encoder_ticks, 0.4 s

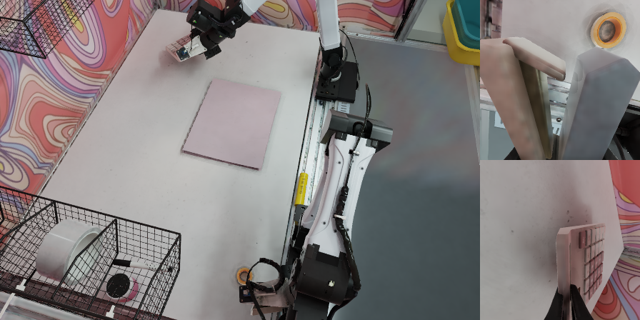R joints 15 108 67 -12 22 -52, 468 -246 78, 64 -21 -74, 61 -44 66, 9. L joints 86 62 40 -68 4 70, 21 448 83, 7 -1 -100, 28 -96 2, 53. Camera 101 560 810, 13 -49 -86, -97 -25 0
2215,3277,2812,1917,2298,1460,9,3030,2751,2505,1270,2095,2847,53

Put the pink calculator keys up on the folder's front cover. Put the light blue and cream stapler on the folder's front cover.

2288,3137,2712,1903,2303,1459,0,2737,2680,2513,1253,2123,2554,12
